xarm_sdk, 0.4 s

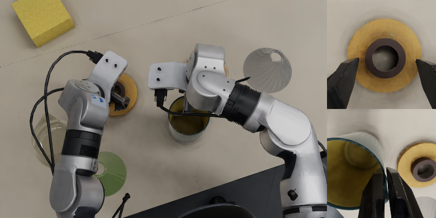R 337 -60 92, 0 10 -99, 95 -32 -3, 4. L 402 87 37, 28 -32 -91, -73 -69 2, 67. Camera 102 50 925, 26 -6 -96, -23 -97 0
right.set_servo_cartesian([337.3, -60.2, 92.1, -178.2, -5.6, 71.2])
right.set_gripper_position(42)
left.set_servo_cartesian([402.2, 87.0, 37.4, 178.6, -25.0, -46.0])
left.set_gripper_position(669)

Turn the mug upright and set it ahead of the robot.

right.set_servo_cartesian([336.2, -60.6, 88.8, -177.7, -5.4, 71.2])
right.set_gripper_position(0)
left.set_servo_cartesian([406.9, 83.8, 28.3, 178.7, -25.3, -45.9])
left.set_gripper_position(659)
